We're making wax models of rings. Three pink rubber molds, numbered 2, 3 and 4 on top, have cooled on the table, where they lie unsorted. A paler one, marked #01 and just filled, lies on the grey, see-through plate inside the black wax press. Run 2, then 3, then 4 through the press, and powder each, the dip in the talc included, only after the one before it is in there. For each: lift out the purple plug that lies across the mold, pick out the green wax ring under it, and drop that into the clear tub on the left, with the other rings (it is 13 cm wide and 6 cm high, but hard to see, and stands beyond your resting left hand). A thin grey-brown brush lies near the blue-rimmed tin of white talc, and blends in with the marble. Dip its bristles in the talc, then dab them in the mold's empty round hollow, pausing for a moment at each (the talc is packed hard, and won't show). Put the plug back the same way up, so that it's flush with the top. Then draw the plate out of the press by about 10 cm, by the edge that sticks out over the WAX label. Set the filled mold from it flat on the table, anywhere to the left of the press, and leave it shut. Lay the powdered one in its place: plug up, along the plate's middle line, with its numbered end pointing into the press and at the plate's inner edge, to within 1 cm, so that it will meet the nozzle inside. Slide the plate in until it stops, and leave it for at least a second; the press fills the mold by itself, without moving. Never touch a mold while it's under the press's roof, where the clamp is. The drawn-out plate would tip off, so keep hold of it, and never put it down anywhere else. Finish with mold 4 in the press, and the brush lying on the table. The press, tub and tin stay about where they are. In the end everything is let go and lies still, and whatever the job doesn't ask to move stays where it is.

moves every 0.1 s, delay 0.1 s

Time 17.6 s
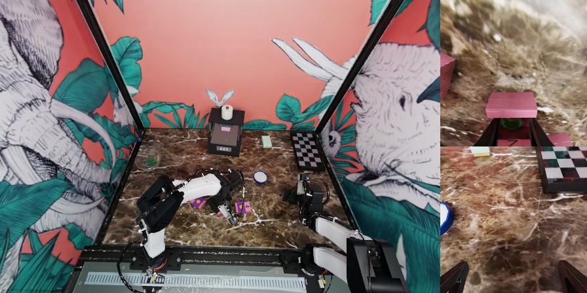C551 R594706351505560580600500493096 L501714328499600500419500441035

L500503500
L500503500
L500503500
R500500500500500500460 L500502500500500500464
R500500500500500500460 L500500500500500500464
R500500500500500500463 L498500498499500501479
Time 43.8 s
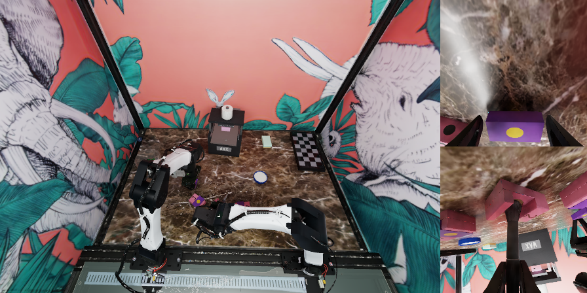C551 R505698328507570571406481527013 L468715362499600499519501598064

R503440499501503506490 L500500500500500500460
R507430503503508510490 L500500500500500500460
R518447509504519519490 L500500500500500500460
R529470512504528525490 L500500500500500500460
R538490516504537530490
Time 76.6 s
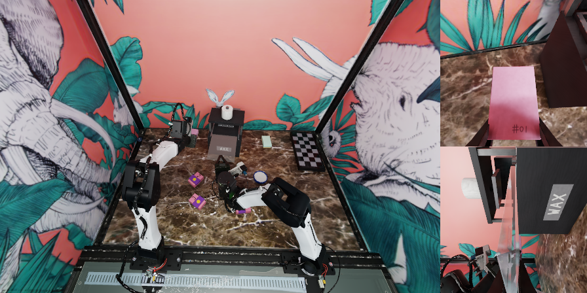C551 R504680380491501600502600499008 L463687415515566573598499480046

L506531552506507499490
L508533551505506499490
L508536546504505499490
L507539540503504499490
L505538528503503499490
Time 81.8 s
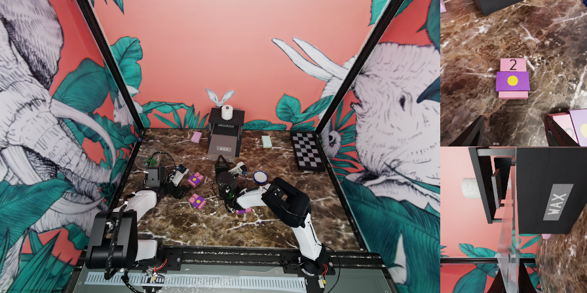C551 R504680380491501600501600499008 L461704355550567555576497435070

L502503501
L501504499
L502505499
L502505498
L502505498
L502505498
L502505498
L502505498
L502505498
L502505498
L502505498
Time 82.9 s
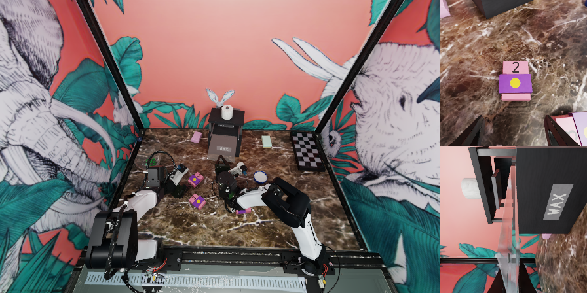C551 R504680380491501600501600499008 L461703356550566556576499435070

L502505498
L501504499
L501503499
L501502499
L501502499
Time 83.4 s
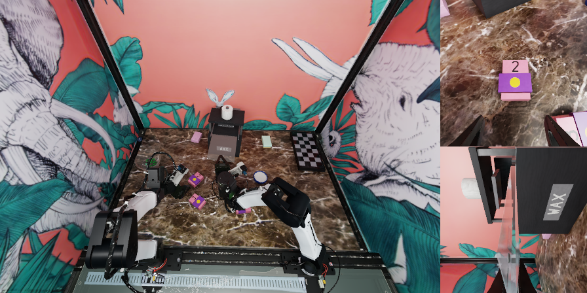C551 R504680380491501600501600499008 L461704355550566556576499435070

L501502499
L501502499
L501502499
L501502499
L501502499
L501502499
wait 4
L505504506502501499500
L508508512503501500500
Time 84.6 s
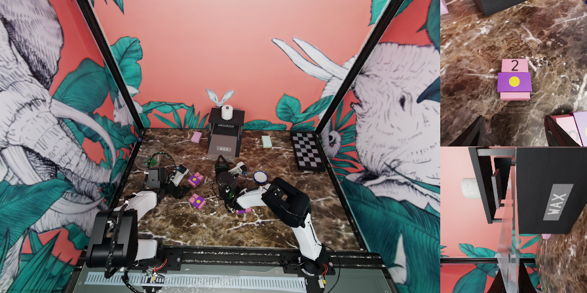C551 R504680380491501600501600499008 L461705355550566556576498435070

L510513515503501500500
L508512515504500500500
L505511514504499500500
L503511513504498500500
L503509511504499500500
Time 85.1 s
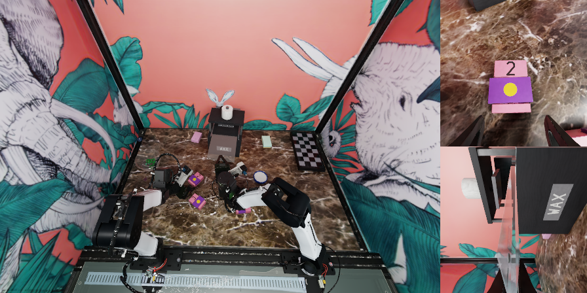C551 R504680380491501600501600499008 L465712358551566555574497433070

L502508509503499500500
L501503507
L500500506
L499498504501499501500
L498499501
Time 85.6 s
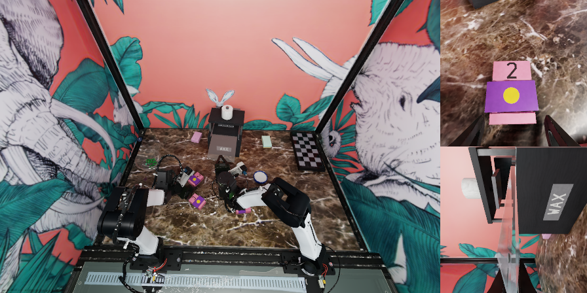C551 R504680380491501600501600499008 L466715360551565556575498433070

L498500501
L498500501
L498500501
hold
hold
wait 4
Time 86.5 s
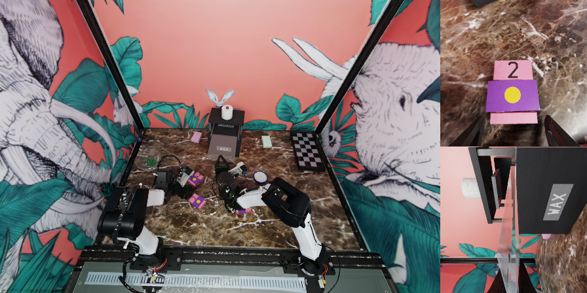C551 R504680380491501600501600499008 L466715360551566556575498434070

L500498501
L500498501
L500497502
L501498502501500500460
L502498502501501500460
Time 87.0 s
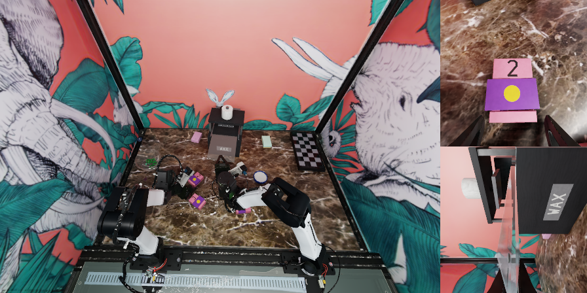C551 R504680380491501600501600499008 L466715360550566555575498434060

L501498502501501500460
L501498502501500500460
L502477506504501497460
L504456509507502495460
L504437512508500496490
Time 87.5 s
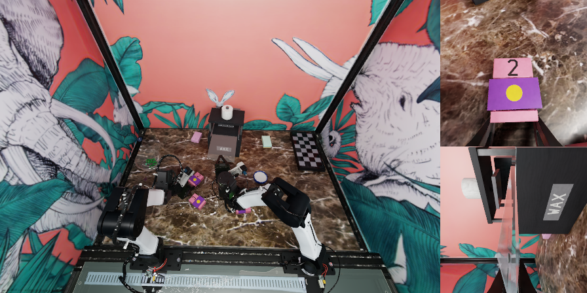C551 R504680380491501600501600499008 L466715360550566555575498434046

L505425514509497496490
L506426518506492496490
L506433519502487497490
L507443523498483498490
L506447527497480498490
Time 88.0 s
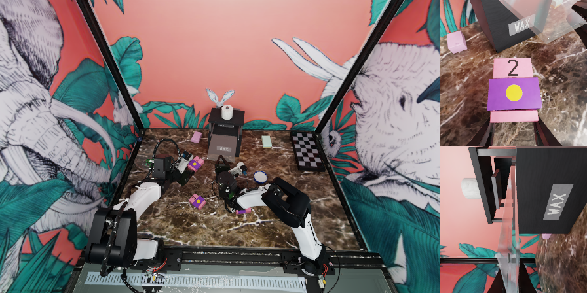C551 R504680380491501600501600499008 L468688368548559565579502439046

L507446531498478498490
L510446534499476498490
L518454536498475498490
L524461536498474498490
L531471536499474498490
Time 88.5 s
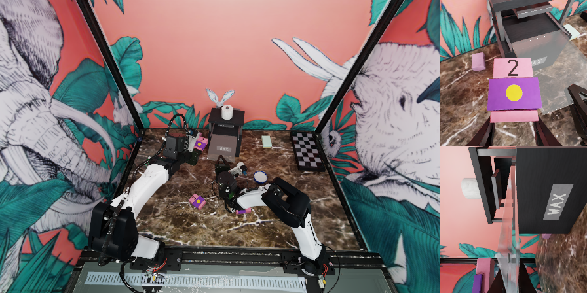C551 R504680380491501600501600499008 L479665382532560574592501460046

L534477535500474498490
L534484533500476499490
L533486531501478499490
L528492525502482499490
L524497520503486499490
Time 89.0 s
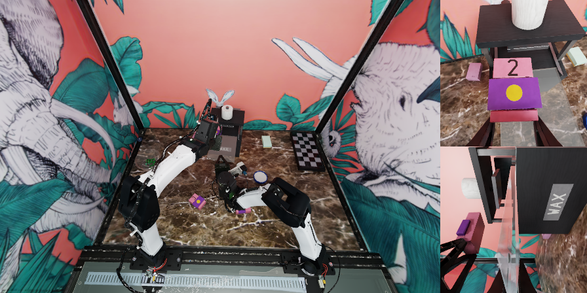C551 R504680380491501600501600499008 L497661393517562577598500478046

L517499515504490498490
L514496514505493497490
L508492511506495497490
L505487509506496497490
L501492503503498498490
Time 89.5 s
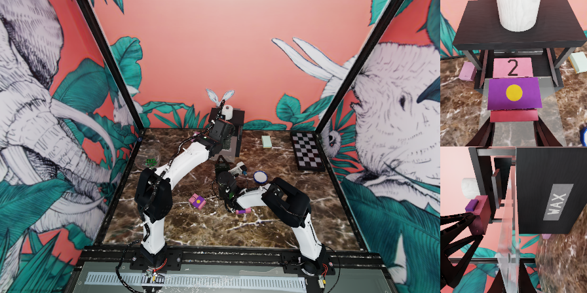C551 R504680380491501600501600499008 L504665396511563577599501485046

L499499498500499499490
hold
L500498499
L500497500
L501496501
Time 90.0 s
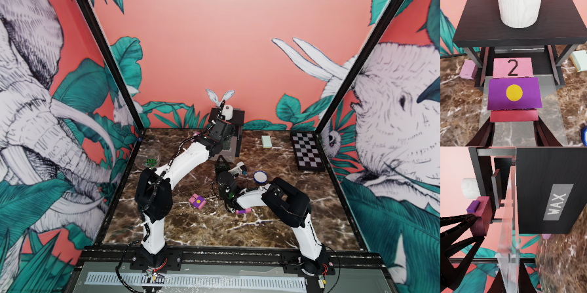C551 R504680380491501600501600499008 L504666396511564576599501485046

L501495501
L501495501
L501495501
L501495501
L501495501
L501495501
L501495501
L501495501
L501495501
L501495502
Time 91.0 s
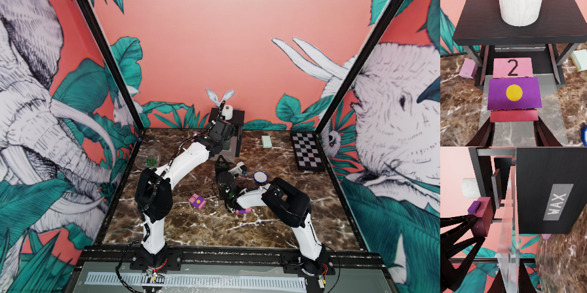C551 R504680380491501600501600499008 L504666396510564576599501486046

L501494502
L501494501
L501495501
L500495501
L502506504500501500490
L504516508498501500490
L505521510498502500490
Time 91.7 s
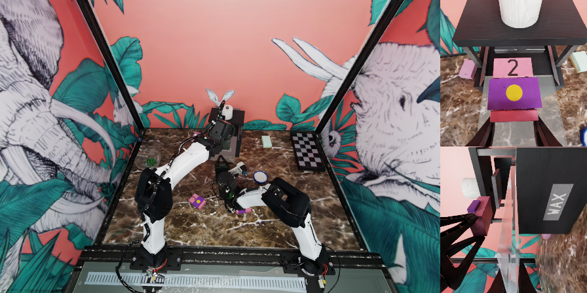C551 R504680380491501600501600499008 L504666396511563577599500486046

L507526510497503501490
L506526508498504501490
L504524507498503500490
L502521506
L501518507
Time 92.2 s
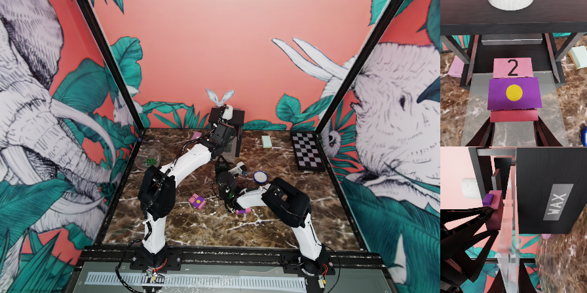C551 R504680380491501600501600499008 L507673397514565575599498483046

L499519506
L499520506
L498517506
L498512506
L498506503
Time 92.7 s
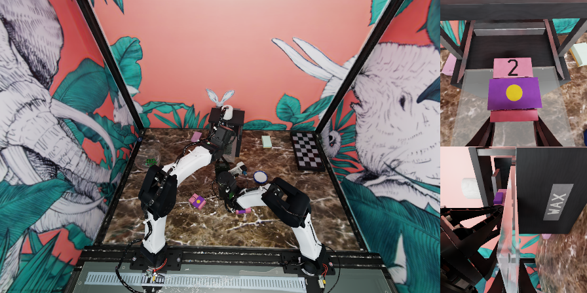C551 R504680380491501600501600499008 L507677397515565575598498483046

L499503500
L498503500
L498503500
L498503500
L498503500
L498503500
L498503500
L498503500
L498503500
L498502500
L498502500
L498502500
L498503500
L498503500
R500500500500500500508 L499503499499500501538
L499503498499500501538
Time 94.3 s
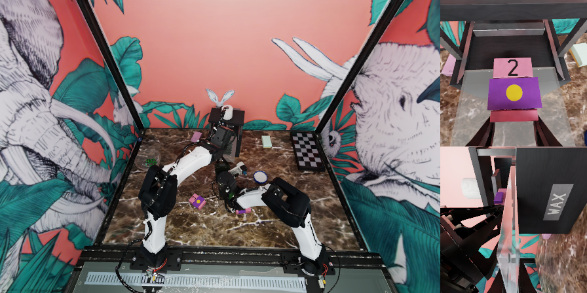C551 R504680380491501600501600499008 L507677397515565575598498482048

L499503498499500501533
L499503498
L497485488
L495467479498499501500
L484458467494496498500
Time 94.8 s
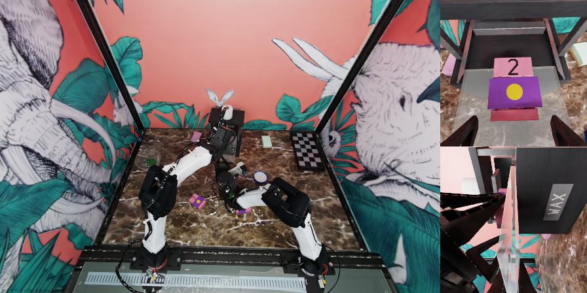C551 R504680380491501600501600499008 L507677396514566574598499482084

L477449459491493494500
L461467447482486490500
L448492437473481489500
L441513430467476488500
L438524427463472489500
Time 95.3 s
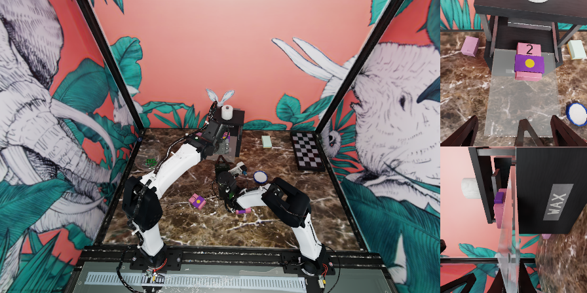C551 R504680380491501600501600499008 L496663381512574566599489494084

R499500505 L444531423462468489500
R498500510500499500500 L451532421462466489500
R500500527 L458539420463463491500
R502500543 L464542420464461493500
R504500554 L471547423466460495500
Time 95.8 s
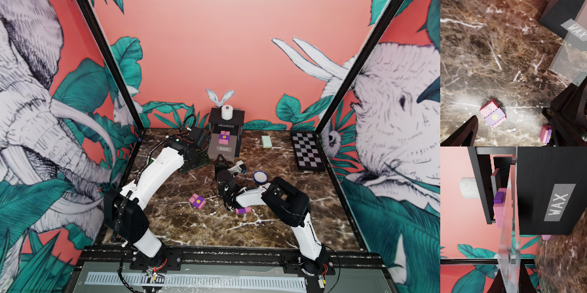C551 R503680384492502600502600499008 L475674358503594533591484539084

R506501555 L476547426467460497500
R504501544 L481542438473464498500
R502501534 L486537449478468499500
R501501523 L490530464484477500500
R501502517 L493525476488484501500
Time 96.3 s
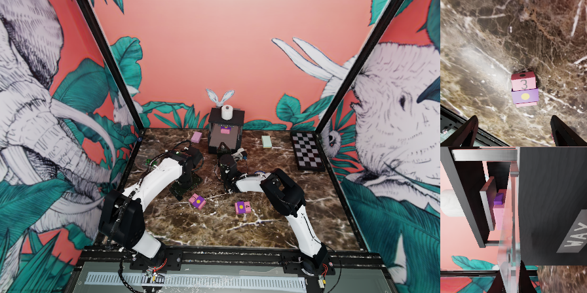C551 R506680402492502600501600498008 L467693336498600500567502574084

R500502511 L496514486493490501500
R499502507 L497507489494493501500
R499502504 L499501497498496500500
R499502504 L501497504501497500500
R499502504 L500497503
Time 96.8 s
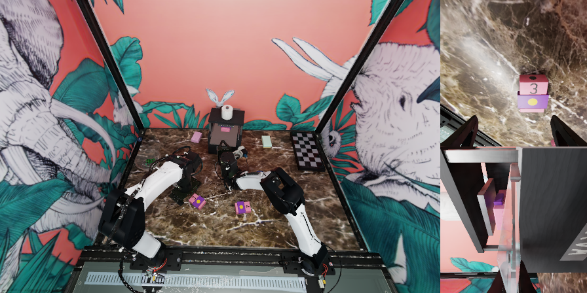C551 R507680405491502600502600498008 L467697334499600497561503579084

R499502504 L498497499
R499502504 L497497497498498501500
R499502504 L497497496497498501500
R499502503 L496497495497498502500
R498502502 L496497494496498502500
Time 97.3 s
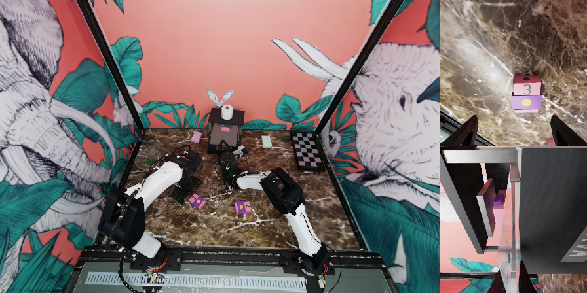C551 R507680405491502600501600498008 L468697336500600500561500579084

R498501500 L496497494496498502500
L496497494496498502500
L496497494496498502500
L496497494496498502500
L496498494496498502500
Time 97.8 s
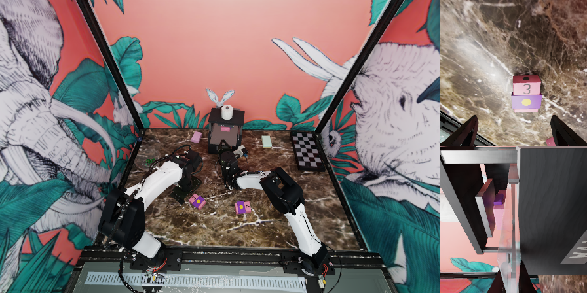C551 R507680406491501600501600499008 L468697336500600500561500579084

L496500494497498502500
L497501495497499501500
L498501497
L499501499
L500501499
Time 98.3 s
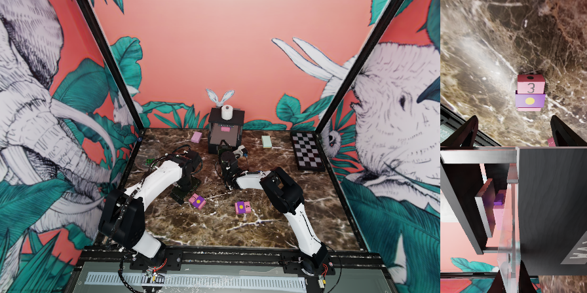C551 R507680406491501600501600499008 L467696335499600497559503580084

hold
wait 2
R501500502500501500490
R503500503
R504500505
R504500506
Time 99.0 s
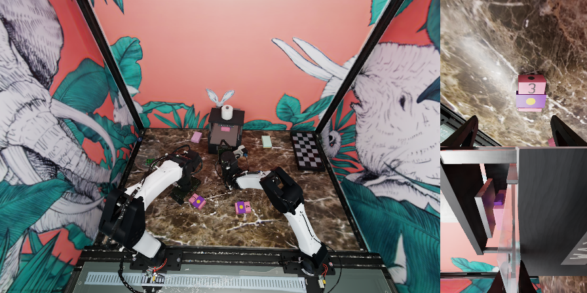C551 R507680406491501600501600499008 L467696335499600497559503580084

R503500505
R502501503
R502500503
R502500503
R502500503
R502500503
R502500503
R502500503
R502500502
R502500503
R502500503
R502500503
R502500503
R499498499500500501540
R497495496501499502540
R498495495501499502540
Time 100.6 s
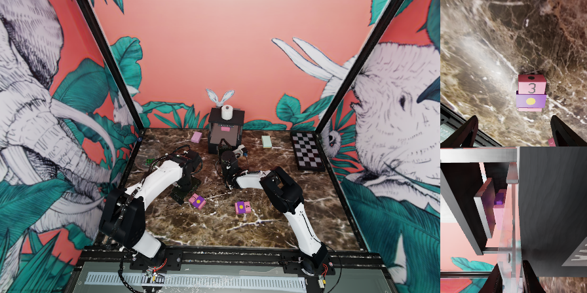C551 R506680407489501599501600499046 L467697335499600497559503580084

R500496496500501502524
R503487479502502504517
R504478461503504505506
R514486445499504496500
R522485437497504488500
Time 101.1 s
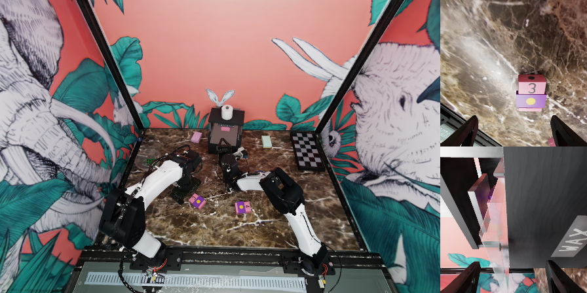C551 R506684401487504599504600497069 L467697335499600497559504580084

R547489444493506475500 L515498504502500499500
R570499455488508464500 L530496508504499498500
R578511457483506456500 L533505508504499499500
R580520457480503453500 L529515506504498500500
R580526454476501451500 L515522503502497500500
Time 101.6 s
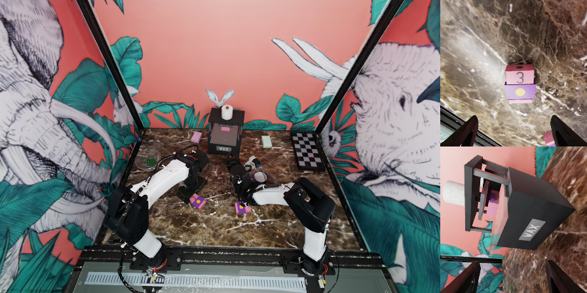C551 R522683380491521597539591484069 L474697335500600498561502579084

R580530451474499450500 L507524503502497501500
R581532449472497451500 L501518501502497501500
R583533447470495451500 L500511501
R582533446468493453500 L500504502
R581531445467492455500 L499500502501499500500
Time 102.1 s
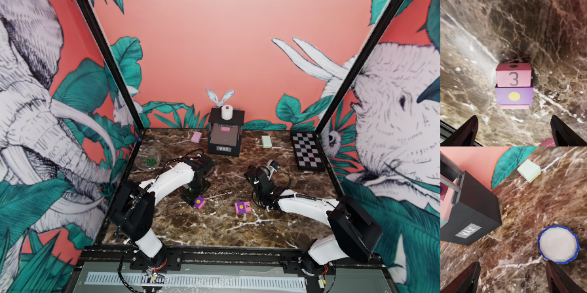C551 R552690363509554584583543463069 L477702336500600499560501580084

R570533451470493463500
R559535456474493469500
R539536469483496479500
R524533480490498487500
R513520489497500494500
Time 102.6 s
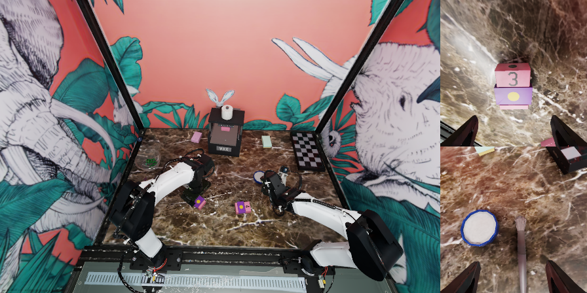C551 R569701351523571567593504464069 L477702336500600499560501580084

R509510494500501497500
R506498500503502499500
R504493504504503499500
R504493503504503499500
R504493503504503499500
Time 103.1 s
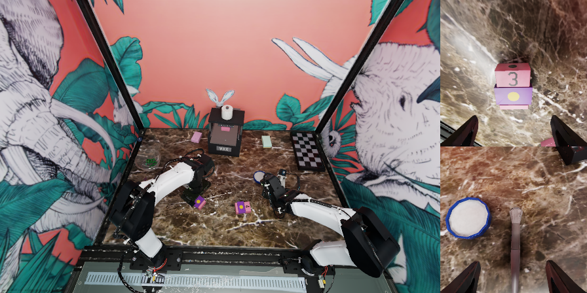C551 R570705350523573564594499467069 L477702336500600499560501580084

R505493502504503499500
R505494501504504499500
R505494501504504500500
R505494501504504500500
R506494501504504500500
R506494501504504500500
R506494501504504500500
R505493501504504500500
R505493501504504500500
R505494501504504499500
R505493501504504499500
R506494501504504499500 L499510499500499500500
R506494501504504499500 L499519499
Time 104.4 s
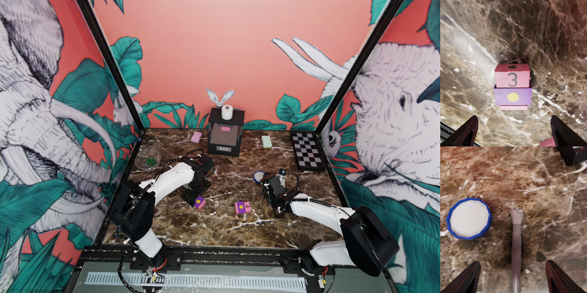C551 R570705350523573564595499467069 L477703336500600499559501580084

R506494501504504499500 L499524499500498500500
R505494501504504499500 L501524502
R505494501504504499500 L502522504
R506494501504504499500 L502523503
R506494501504504499500 L502521503
